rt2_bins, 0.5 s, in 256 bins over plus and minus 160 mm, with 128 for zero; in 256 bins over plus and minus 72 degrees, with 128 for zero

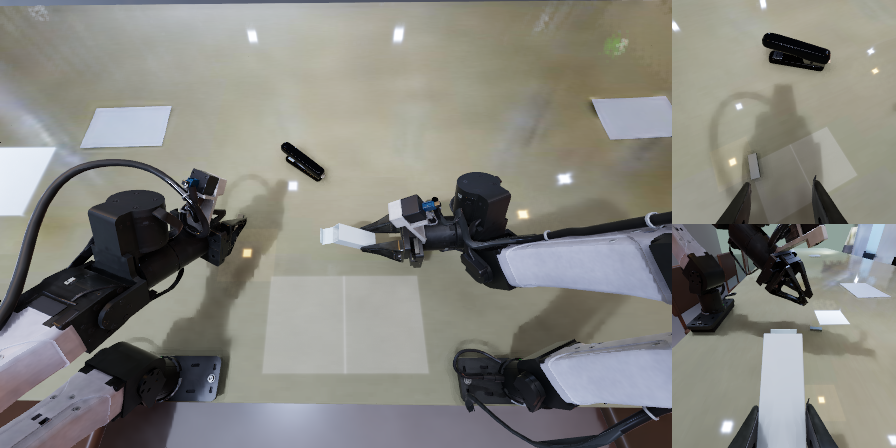R 227 -51 112, -1 98 -18, 100 1 -2, 30. L 270 202 105, 70 -33 -63, -43 -90 0, 41. Camera 56 -2 570, 40 1 -92, 1 -100 -1

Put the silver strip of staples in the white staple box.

0 128 128 128 128 128 128 255 140 131 96 128 127 134 137
